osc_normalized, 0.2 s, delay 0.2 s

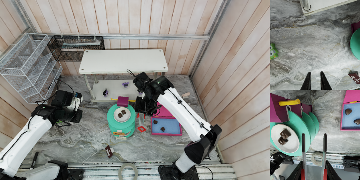R 239 -105 259, 8 23 -97, -15 -96 -24, 39. L 268 236 187, 43 -11 -90, -26 -97 0, 15. Camera -118 -57 882, 63 -2 -78, -2 -100 1

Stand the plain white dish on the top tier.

[0.046, -0.037, -0.061, 0.060, 0.080, -0.162, 0.19, 0.000, 0.000, 0.000, 0.000, 0.000, 0.000, 0.68]
